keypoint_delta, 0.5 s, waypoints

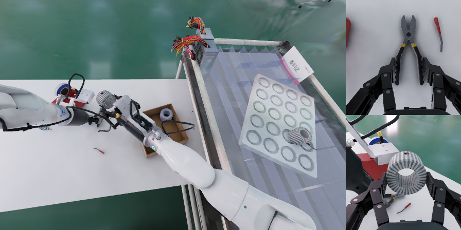R -168 523 321, -72 27 64, 65 -5 76, 62. L -265 701 326, 10 92 39, 97 0 -23, 44. Camera 717, 14 87 47, 99 -15 0

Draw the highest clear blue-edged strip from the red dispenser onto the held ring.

R507513434519466541509476504 L497473499519501494483501503
